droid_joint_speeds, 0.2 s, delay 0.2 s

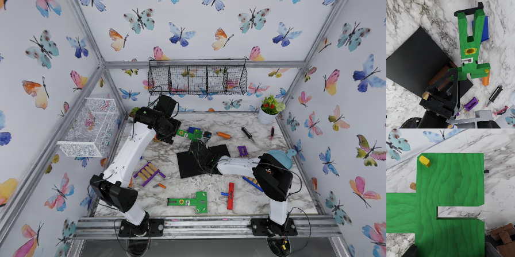R joints 52 113 70 9 34 52, 386 48 118, 86 21 -47, -4 -89 -46, 55. L joints -24 94 109 -78 2 -89, 335 152 286, 40 -21 -89, 81 -38 45, 60. Camera -117 68 881, 63 0 -78, -1 -100 0

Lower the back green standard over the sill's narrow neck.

[0.09, -0.06, -0.09, 0.07, 0.06, 0.07, 0.86, -0.02, 0.00, -0.14, 0.13, -0.01, -0.02, 0.36]
